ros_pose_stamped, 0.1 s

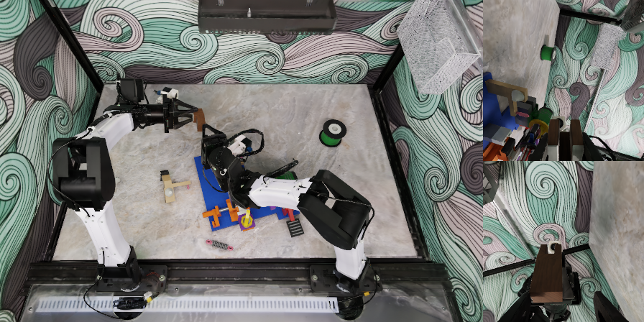R 378 100 191, 90 42 -14, -21 13 -97, 58. L 449 141 198, 16 -97 -19, 20 -15 97, 29. Camera -90 0 890, 48 -1 -88, 0 -100 1
right_pose: {position: {x: 0.3776, y: 0.1001, z: 0.1912}, orientation: {x: -0.590, y: 0.471, z: -0.293, w: 0.586}}
right_gripper: {position: 0.0583}
left_pose: {position: {x: 0.4493, y: 0.1410, z: 0.1977}, orientation: {x: 0.759, y: 0.128, z: -0.002, w: 0.638}}
left_gripper: {position: 0.0295}

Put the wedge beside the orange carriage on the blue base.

right_pose: {position: {x: 0.3959, y: 0.1047, z: 0.2010}, orientation: {x: -0.586, y: 0.470, z: -0.293, w: 0.591}}
right_gripper: {position: 0.0578}
left_pose: {position: {x: 0.4447, y: 0.1358, z: 0.1967}, orientation: {x: 0.758, y: 0.123, z: -0.013, w: 0.640}}
left_gripper: {position: 0.0000}
